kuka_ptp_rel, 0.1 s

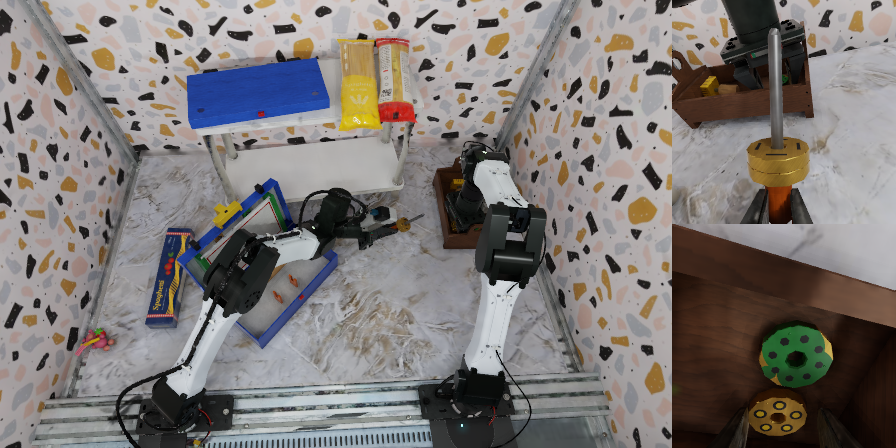R joints -9 131 109 -70 1 70, 428 -372 34, -4 0 -100, -98 -19 4, 47. L joints -40 143 97 23 42 27, 407 -187 71, 9 -96 -27, -98 -4 -19, 15. Camera -121 -12 949, 53 -3 -85, -5 -100 0

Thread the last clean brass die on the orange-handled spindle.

R: PTP_REL {A1 0.00, A2 0.20, A3 0.29, A4 -1.10, A5 -0.06, A6 -0.01}
R: GRIP(42.4)
L: GRIP(0.0)
